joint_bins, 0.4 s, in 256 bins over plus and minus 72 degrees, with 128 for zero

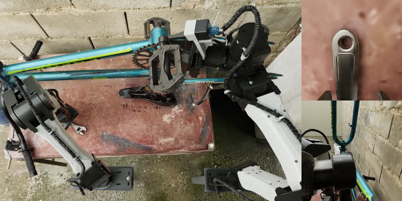R joints 20 75 66 9 -60 -4, 291 31 593, 18 98 -1, 98 -18 6, 40. L joints 40 137 53 0 -2 -18, 250 444 23, 7 11 -99, 84 -54 0, 45. Camera -4 51 1090, 31 2 -95, 2 -100 -1

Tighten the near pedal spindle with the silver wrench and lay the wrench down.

128 128 128 128 128 128 108 130 133 141 113 130 130 123
